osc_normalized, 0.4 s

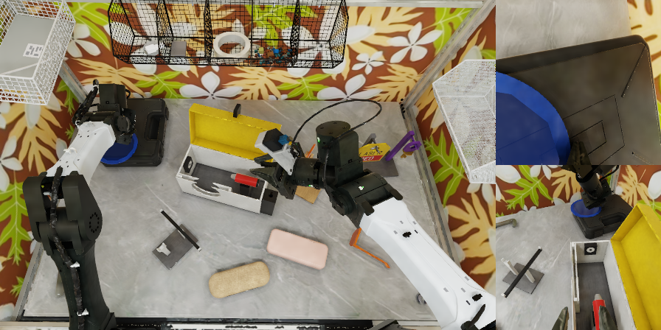R 350 -28 271, 31 85 -43, 94 -35 -1, 26. L 589 378 70, 53 28 -80, 85 -22 48, 0. Camera 66 -2 834, 46 -1 -89, 1 -100 1

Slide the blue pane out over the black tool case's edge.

[0.000, 0.000, 0.000, 0.000, 0.000, 0.000, 0.45, -0.003, 0.003, 0.008, 0.007, -0.004, 0.000, 1.00]
